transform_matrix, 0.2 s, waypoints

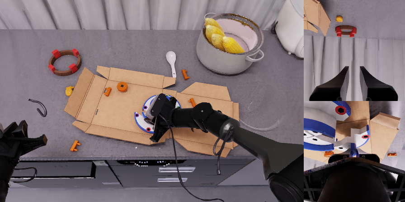R 315 -4 64, 33 67 -66, -90 44 0, 8. L 231 339 203, 91 16 -39, -18 98 0, 17. Camera -8 -2 711, 52 -2 -85, -3 -100 0
right matrix: -0.289 -0.898 0.330 0.315 -0.599 0.439 0.670 -0.004 -0.747 -0.004 -0.665 0.064; gripper: 0.008
left matrix: -0.385 -0.181 0.905 0.231 -0.075 0.983 0.165 0.339 -0.920 -0.005 -0.392 0.203; gripper: 0.017

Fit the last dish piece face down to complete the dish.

right matrix: -0.284 -0.905 0.317 0.315 -0.607 0.426 0.671 -0.007 -0.742 -0.002 -0.670 0.060; gripper: 0.000
left matrix: -0.384 -0.181 0.906 0.231 -0.074 0.983 0.165 0.339 -0.921 -0.003 -0.391 0.203; gripper: 0.016
